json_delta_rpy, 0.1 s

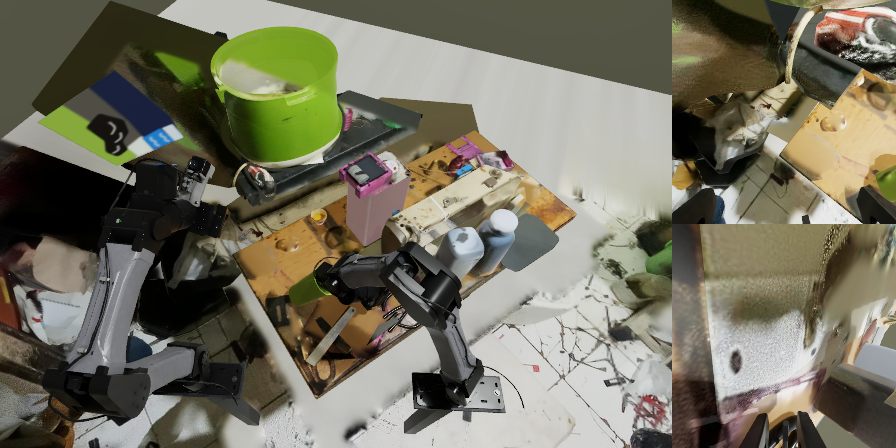R 264 -154 18, 43 -62 -65, 44 -48 76, 19. L 294 278 309, 68 -14 -72, -28 -96 -8, 92. Camera -190 -31 993, 55 3 -83, 5 -100 0

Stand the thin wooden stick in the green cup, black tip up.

{"right": {"position": {"x": 0.3, "y": -0.2, "z": 0.1}, "grip": 0.20}}
